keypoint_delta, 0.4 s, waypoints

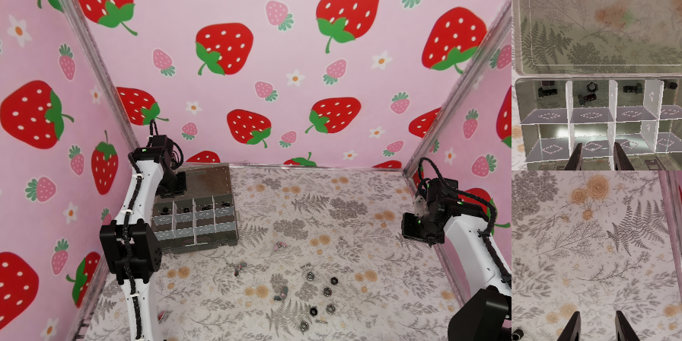R 460 729 398, 9 95 31, 96 0 -28, 31. L -264 738 552, 4 97 24, 98 -8 16, 27. Camera 890, 0 75 67, 100 0 0

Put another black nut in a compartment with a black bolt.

R500500500500499500500499500 L616505417520498496500502501
